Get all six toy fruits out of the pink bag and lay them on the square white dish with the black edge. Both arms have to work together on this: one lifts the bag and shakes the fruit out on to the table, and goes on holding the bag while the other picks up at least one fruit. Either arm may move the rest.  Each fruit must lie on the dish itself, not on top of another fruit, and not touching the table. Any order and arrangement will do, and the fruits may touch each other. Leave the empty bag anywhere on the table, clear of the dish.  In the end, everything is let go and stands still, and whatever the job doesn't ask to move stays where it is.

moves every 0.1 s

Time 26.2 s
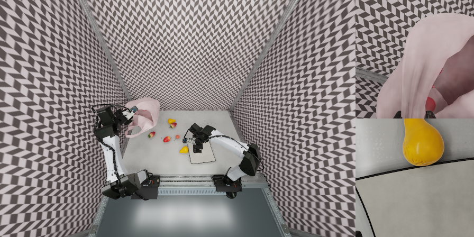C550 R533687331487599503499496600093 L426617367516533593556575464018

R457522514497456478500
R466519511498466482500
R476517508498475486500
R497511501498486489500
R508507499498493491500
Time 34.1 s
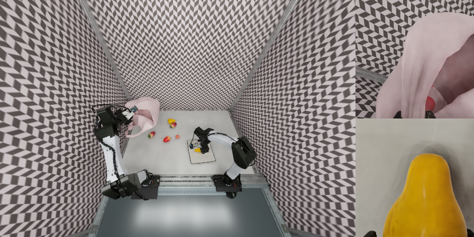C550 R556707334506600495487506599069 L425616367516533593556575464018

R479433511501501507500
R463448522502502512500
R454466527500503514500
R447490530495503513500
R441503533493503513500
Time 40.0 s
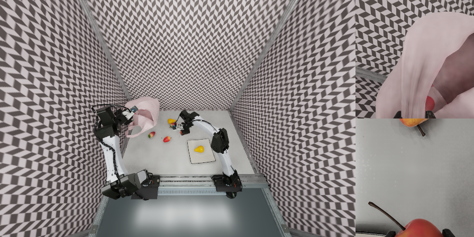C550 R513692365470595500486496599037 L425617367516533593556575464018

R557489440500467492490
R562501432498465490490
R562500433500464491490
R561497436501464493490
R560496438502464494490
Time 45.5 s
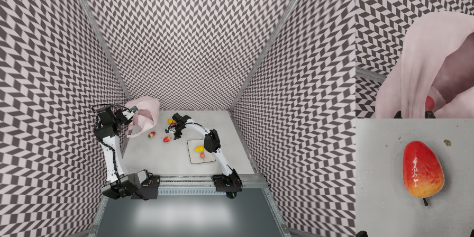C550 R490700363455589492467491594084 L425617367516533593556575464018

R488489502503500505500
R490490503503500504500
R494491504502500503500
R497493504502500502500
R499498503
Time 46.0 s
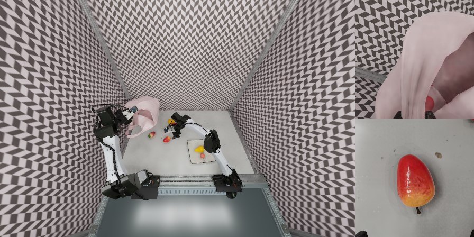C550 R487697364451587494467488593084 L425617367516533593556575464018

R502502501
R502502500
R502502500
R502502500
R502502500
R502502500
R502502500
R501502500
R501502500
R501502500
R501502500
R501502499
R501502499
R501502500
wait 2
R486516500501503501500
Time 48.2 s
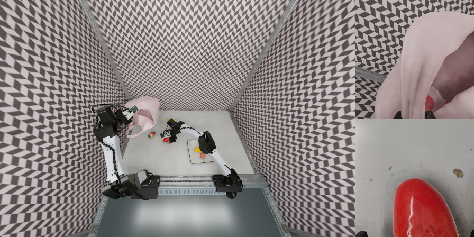C550 R478714361453588493468490594084 L425617367516533593556575464018

R488510506502502501481
R491500507503502502481
R493494506503502502490
R493493505503502502500
R494494504503502502500
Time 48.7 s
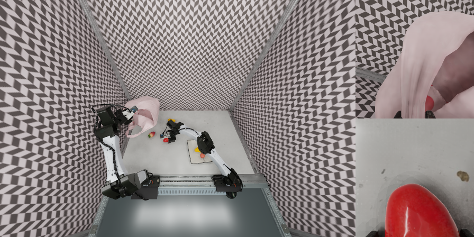C550 R477717361453588494469490594065 L425617367516533593556575464018

R494494504503501502500
R495494503502501501460
R497495501501500501460
R498495501501500501460
R499498500500500500460
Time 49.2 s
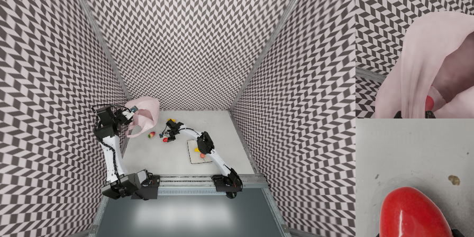C550 R476716362452587496470488594050 L425617367516533593556575464018

R500498500500500500460
R500498500500500500460
hold
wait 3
R516484496499499497490
R531469492497498494490
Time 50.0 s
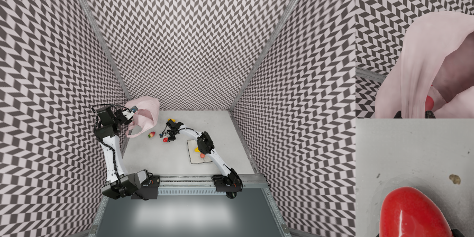C550 R477716361453588495469490595050 L425617367516533593556575464018

R540447497500497496490
R543426504505497500490
R552427508507498502490
R559440505507498501490
R572468494504497497490
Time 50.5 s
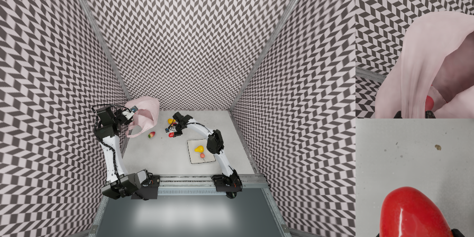C550 R494692363453588499469485594050 L425617367516533593556575464018

R579488486502496495490
R584499482501496494490
R582498484503495496490
R580495486505495497490
R580495485505494497490
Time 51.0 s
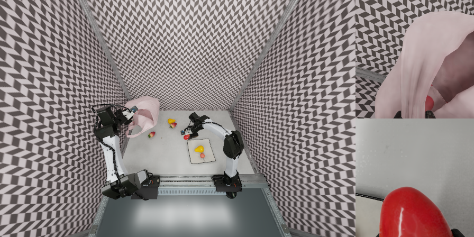C550 R528691356461592497467489594050 L425617367516533593556575464018

R579496485505494497490
R580498484504494497490
R577502488505496497490
R573504493506499497490
R555518496505499498490
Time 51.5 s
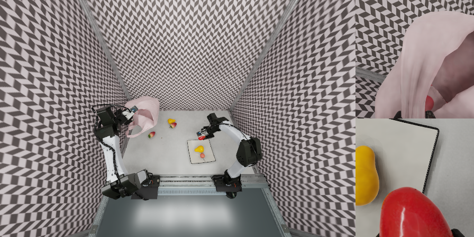C550 R558690354463593505469483593050 L425617367516533593556575464018

R540531498503499498490
R521542497500498499490
R509546496498497499490
R504541497497498499490
R502536497496498499490
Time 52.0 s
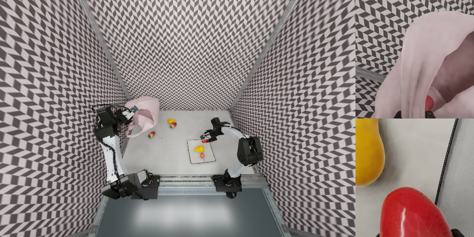C550 R565702354464593505468483593050 L425617367516533593556575464018

R503526496497499499490
R503521494497499499490
R504518491496499499490
R504517490496499499490
R505515489495499499514
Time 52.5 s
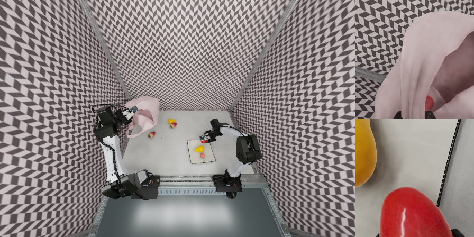C550 R565706355464593505468483593050 L425617367516533593556575464018

R505513489496499499512
R505512490496499499510
R504512489495499499500
R504511489495499499500
R504510490496500499500
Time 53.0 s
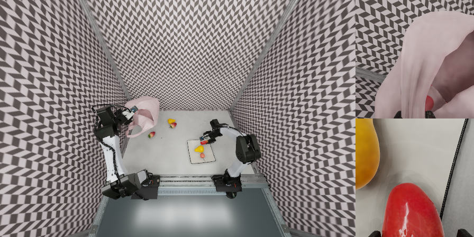C550 R565708354464593504467484593061 L425617367516533593556575464018

R503506493497500500500
R502503496
hold
hold
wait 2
R500480493497503500500
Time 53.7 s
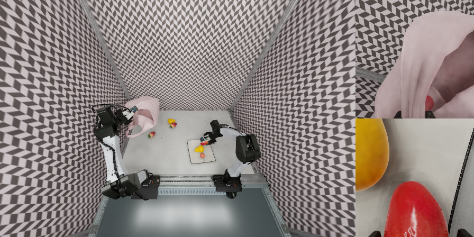C550 R566709352465594502467486593061 L425617367516533593556575464018

R501460487494506500500
R490442508500516505526
R478430532509525510526
R464444541512537516513
R453461540510545521500
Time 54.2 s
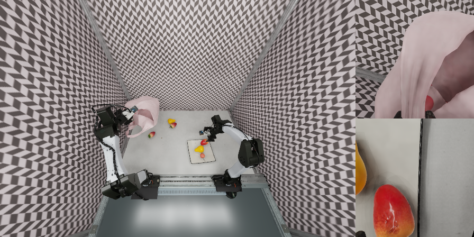C550 R561694358461591513492482598087 L425617367516533593556575464018

R444478538508549524500
R441486540508552526500
R442487545510555527500
R442485548512557528500
R444485550512558528500
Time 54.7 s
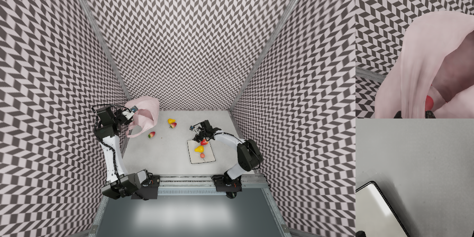C550 R541698363459584536543484589087 L425617367516533593556575464018

R445489550512559528500
R447493547511559527500
R448492545512559526500
R446484547515558526500
R445481546516557525500
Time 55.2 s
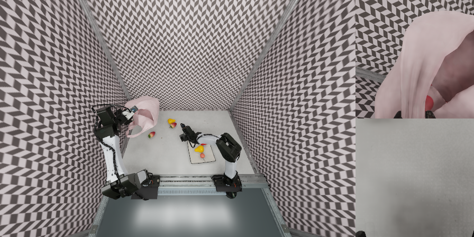C550 R519709372477578559588491546087 L425617367516533593556575464018

R441478544517551525500
R439479541516546524500
R449478533515535521500
R459477527513527518500
R481478517510518512500
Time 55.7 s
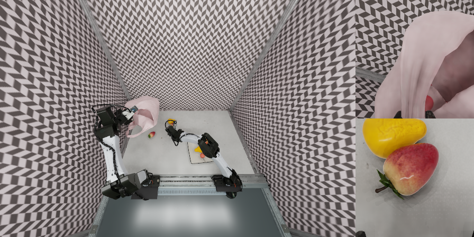C550 R492709386494566575600509501087 L425617367516533593556575464018

R493478512509513508500
R500480506507509505500
R498481506507506505500
R495480506508505505500
R494480507508504506500
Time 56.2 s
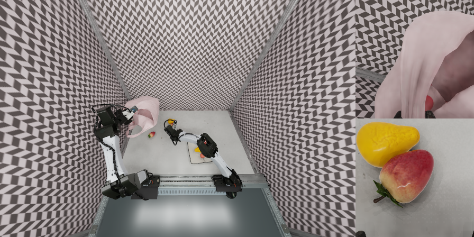C550 R493708387498565576599510494087 L425617367516533593556575464018

R493481506507503506500
R493484505506502505500
R495488503504501503500
R497493502
R499497500
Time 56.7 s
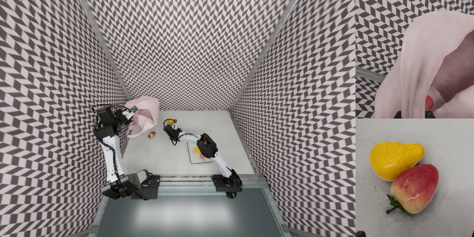C550 R492704389498559580599515492087 L425617367516533593556575464018

hold
hold
hold
R498508512505503497505
R495515525511506494505
R492527534511507494500
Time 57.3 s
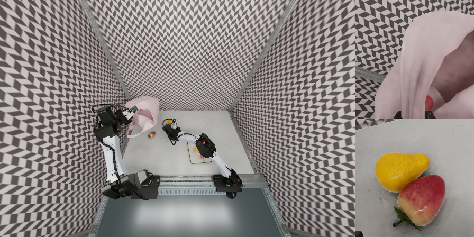C550 R489704393500553585598516490091 L425617367516533593556575464018

R496539535508505493500
R503535533504504494500
R508523532502503496500
R510510529502503498500
R510506524501502498500
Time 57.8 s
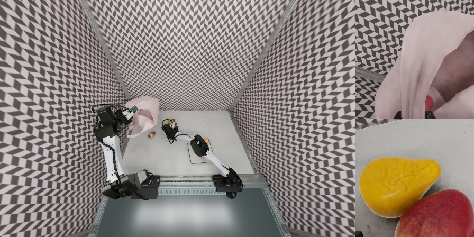C550 R487713404505548588598514487091 L425617367516533593556575464018

R508508513500501497482
R506512506498500496482
R506515502498500496491
R505514502498500496500
R505514501498500496500
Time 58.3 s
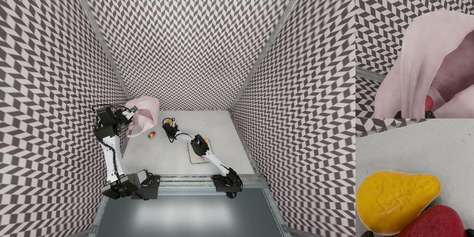C550 R488713407506547588598515486074 L425617367516533593556575464018

R505514501498500496500
R505511501498500497460
R503507500498500498460
R502502501499500499460
R502502501499500499460
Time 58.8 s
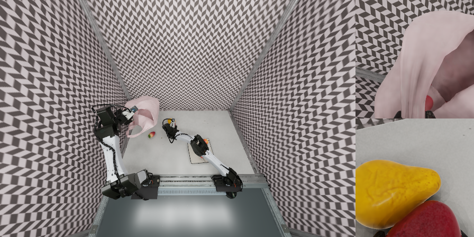C550 R488716406506548588598512486054 L425617367516533593556575464018

R502502501499500499460
R502502501499500499460
R502502500
hold
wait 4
R503486485497499500490
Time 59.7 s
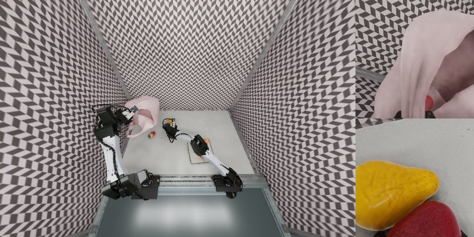C550 R489716407507548587598511486054 L425617367516533593556575464018

R506470470493499500490
R506447457493498502490
R499424452495497507490
R499416446498496513490
R506420442499495515490
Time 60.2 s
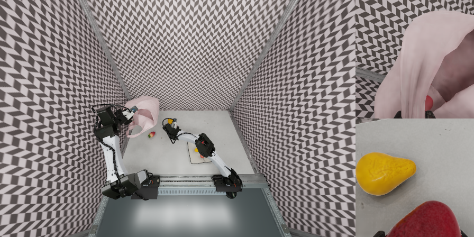C550 R494704394507556583599507486054 L425617367516533593556575464018

R526447434497496512490
R538470432494497510490
R543485429493497509490
R542487429493497509490
R542484428494497510490
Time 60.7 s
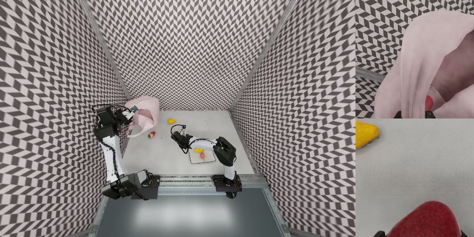C550 R514695363502565576599508490054 L425617367516533593556575464018

R544483428494498510490
R548487427493498509490
R551492427492499507490
R544492431493498510490
R536490435495498513490
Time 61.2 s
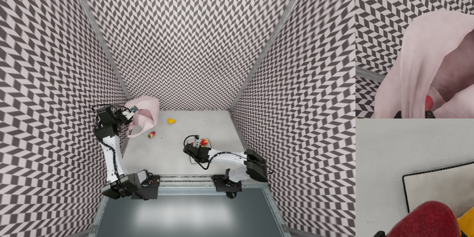C550 R534691334493570571599516494054 L425617367516533593556575464018

R521502448497497514490
R509515460497497512490
R503535476497499505490
R498543486497500502490
R494537493498501502490
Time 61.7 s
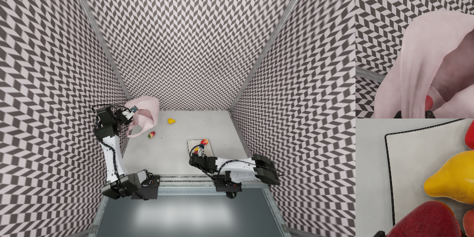C550 R540701321489573567598518497054 L425617367516533593556575464018

R493528495499500502490
R491515497500500505490
R493509497500500505490
R496506497500500504490
R497505497
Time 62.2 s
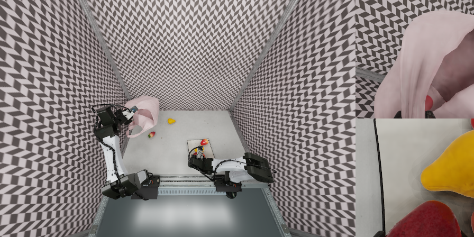C550 R539707321489573567598518496054 L425617367516533593556575464018

R498504497500499502514
R498503496500499502512
R498501496500499502510
R499501496
R499501497
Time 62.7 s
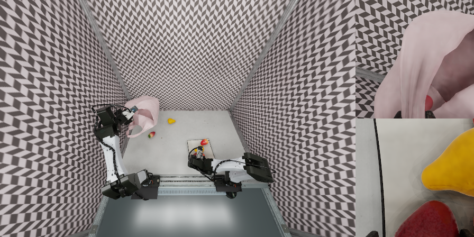C550 R539708321489573567598519496065 L425617367516533593556575464018

R499501497
R499500497
R499499498
hold
hold
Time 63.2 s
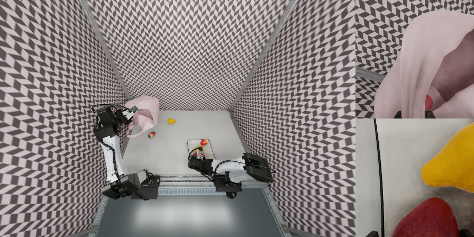C550 R539709320488573567598519497065 L425617367516533593556575464018

hold
hold
hold
hold
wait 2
R505482499499497496500
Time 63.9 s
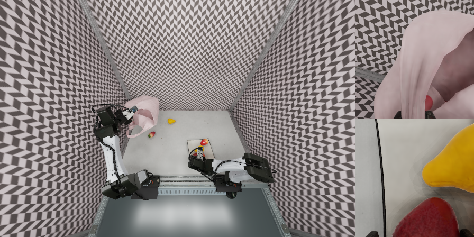C550 R539708320487573567598520497065 L425617367516533593556575464018

R510464497498494493500
R492444509502487499527
R472435521506481505527
R467456540510477502514
R465474552513474500500
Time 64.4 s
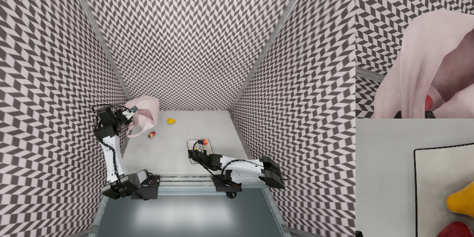C550 R534690327474569567596525512092 L425617367516533593556575464018

R463491562514472498500
R458499566515470497500
R454504566515468497500
R450501567516467499500
R446493570517467503500
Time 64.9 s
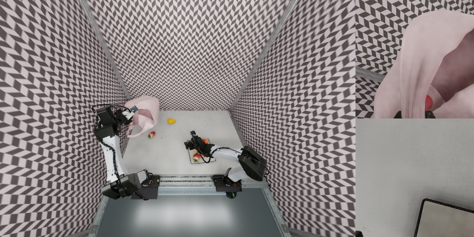C550 R526700352462569562591515539092 L425617367516533593556575464018

R445489572517467504500
R447491572517467504500
R450495570516467503500
R453499568514467503500
R455503567513468502500
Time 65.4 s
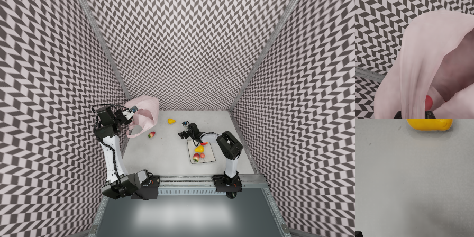C550 R513704378444563554575511565092 L425617367516533593556575464018

R458501568513471503500
R462502567512475502500
R470500553510481502500
R478499541509485502500
R488500519505489502500
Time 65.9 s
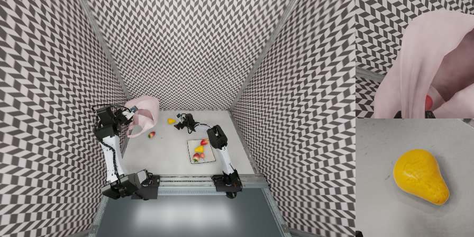C550 R499705405429553547556502583092 L425617367516533593556575464018

R493500508503492501500
R497502502501495501500
R498501503501496501500
R498499505502497502500
R498499505502497502500
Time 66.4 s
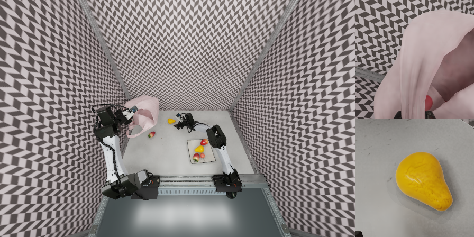C550 R498706406427553544553502585092 L425617367516533593556575464018

R498499505502498501500
R499499504
R499499502
hold
hold
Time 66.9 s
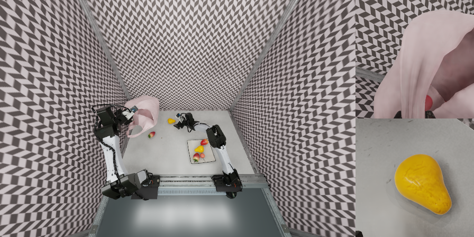C550 R498706406426552543551501586092 L425617367516533593556575464018

hold
R489508510502507498500
R479517520504514495500
R467524523504514494500
R458528516502510494500
R463523514501507496500
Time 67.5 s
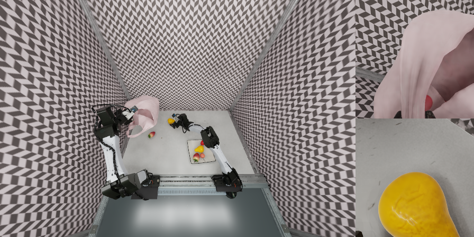C550 R486712414432551552557494582092 L425617367516533593556575464018

R474518516500506497500
R486511516500505499500
R491507515500505500500
R497506507498504499489
R500505503497504498489
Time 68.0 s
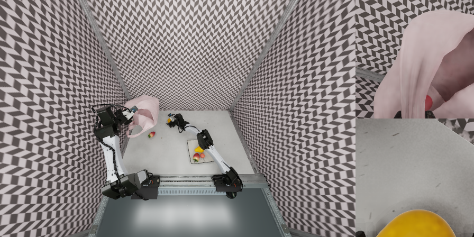C550 R478715419432549555559491580084 L425617367516533593556575464018

R503505500497503498493
R502504500497503499500
R502504499498503499500
R501504499498503499500
R502504500498502499460
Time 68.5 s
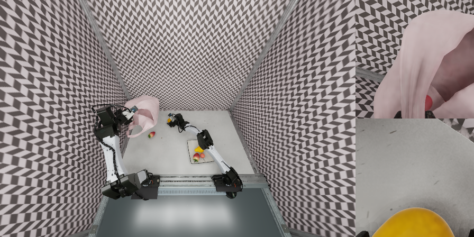C550 R479715420433550555560492579075 L425617367516533593556575464018

R502503500498502499460
R501502499499501499460
R501502499499501499460
R500502499500500499460
R500502499
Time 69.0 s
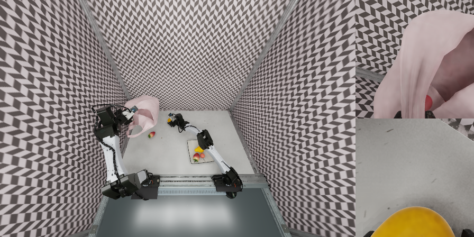C550 R479716420434551556561492579069 L425617367516533593556575464018

R500502499
R500502499
R500502498
R500502499
R500501499
hold
hold
R500502499
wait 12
R511487490496503497490
R522472480493505493490
R531448472493507492490
R532424472496508495490
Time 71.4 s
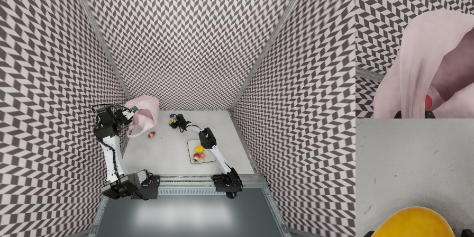C550 R487715412442563552563493577069 L425617367516533593556575464018

R534414469501508499490
R536411467505508501490
R544432456503508500490
R548454449501508499490
R552471444499508498490
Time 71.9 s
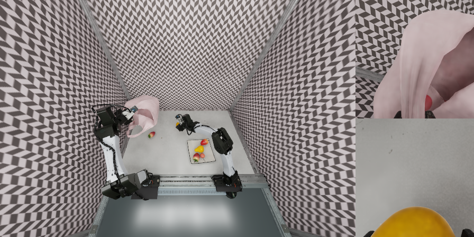C550 R507699390454572552568492573069 L425617367516533593556575464018

R552475445499508497490
R551472446500508498490 L510510508494493499490
R551471446500508498490 L521519516488487498490
R553474444499508497490 L545526524484488497490
R554480443498508496490 L555528527482490496490
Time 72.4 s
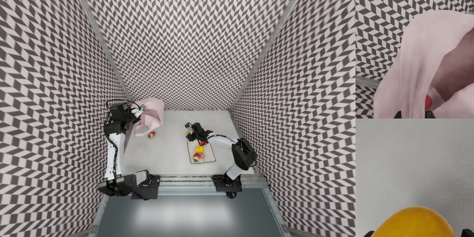C550 R530696362465580549572490568069 L439622372516543589556570457018

R556485441497508495490 L559527528481491497490
R558489438496509494490 L559526527482491498490
R559491437495509493490 L560522529484492498490
R560493436494509492490 L561519530486493498490
R553489443497508495490 L555517534492494497490
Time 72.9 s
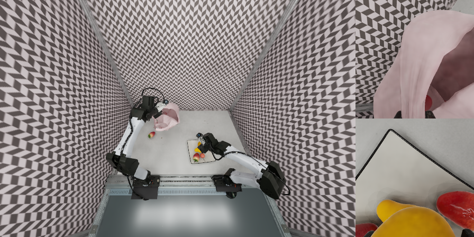C550 R553693336476586546576487563069 L471631386519560578556559442018

R546487449500506498490 L550517535497495497490
R534496465503504501490 L533533523498495498490
R526507477505503503490 L522541516500496499490
R520526489502503501490 L509547507500496499490
R516535497500504500490 L502547502500496500490
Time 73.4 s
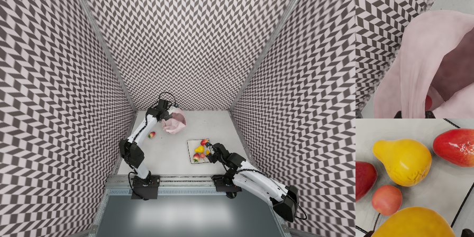C550 R567698321479586547578486561069 L484653392517569571556552436018

R510529504501504500490 L498528500502497499490
R502517508503502502490 L498511499505497499490
R495504512505501504490 L499496499506498498490
R494499513506501505490 L498494499504498499490
R494497511505501505490 L499493499503498499490
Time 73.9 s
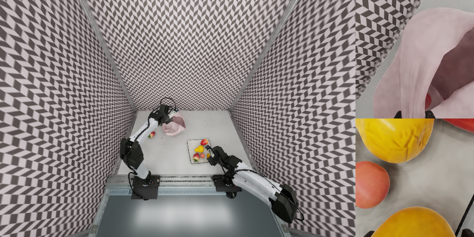C550 R570709319483588545579485559068 L484661391516569571557552436018

R494495510505500504490 L499493499503498499490
R493492510505500504514 L499493499503498499534
R493491510505500504512 L499493499503499499534
R494491509504500504511 L498493499503499500525
R495492508503501504500 L499493499503499500500
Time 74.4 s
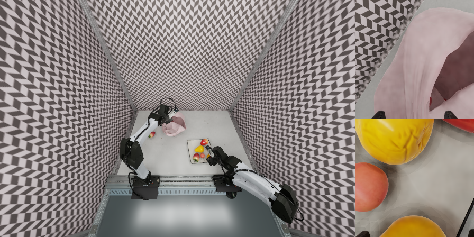C550 R570710320483587546579485559080 L484661391516569571557552437050

R494492508503501504500 L498493499
R495492507503501503500 L499493499
R496493506503500502500 L499495499
R497494504
R498495503
